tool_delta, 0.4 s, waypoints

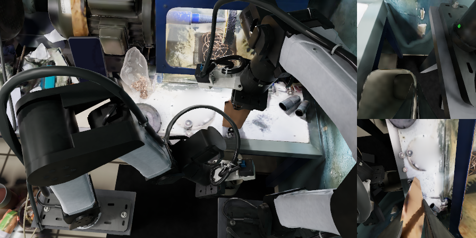R 134 536 320, -14 98 12, 20 -9 98, 22. L 127 688 170, 71 70 -13, -9 -8 -99, 4. Camera 680, 0 89 46, 100 0 0

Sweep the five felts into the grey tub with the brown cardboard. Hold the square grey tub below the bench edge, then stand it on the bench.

R505476496512501503478 L501498499502500500496
